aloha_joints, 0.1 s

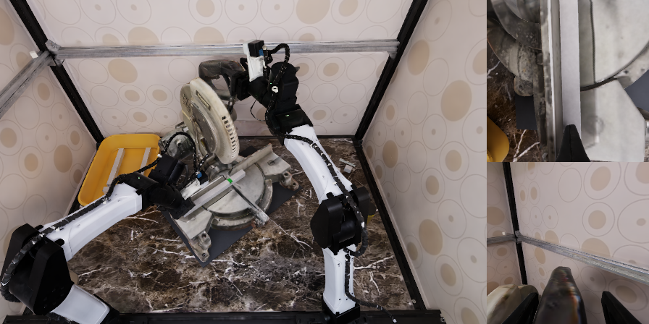R joints 20 117 122 3 -19 3, 552 -45 476, 76 63 14, 64 -77 -1, 63. L joints -30 90 69 -43 1 23, 325 114 139, 36 -24 -90, -78 -61 -14, 0. Camera -129 -65 882, 64 0 -77, -1 -100 -1
[-0.518, 1.576, 1.207, -0.752, 0.023, 0.407, 0.00, 0.356, 2.034, 2.131, 0.051, -0.340, 0.049, 0.65]

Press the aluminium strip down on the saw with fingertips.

[-0.544, 1.657, 1.281, -0.741, 0.006, 0.367, 0.00, 0.373, 2.070, 2.200, 0.000, -0.329, 0.046, 0.66]
